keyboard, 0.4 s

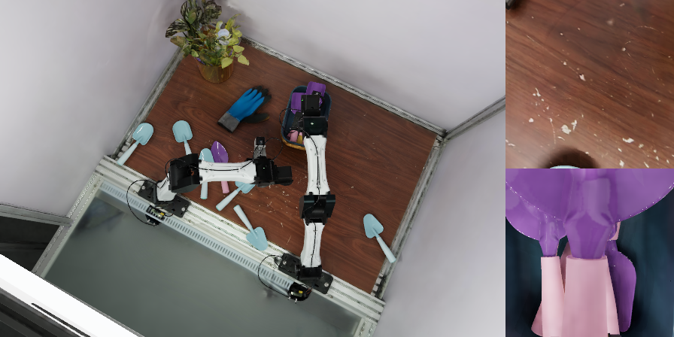R 202 1321 478, 9 93 36, 96 1 -28, 23. L 19 1375 342, -8 86 51, 100 9 1, 42. Camera 1482, 0 97 23, 100 0 0

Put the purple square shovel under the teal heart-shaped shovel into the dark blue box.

R> d1 x6 L> a33 f9 s32 k1 q4 j3 z5
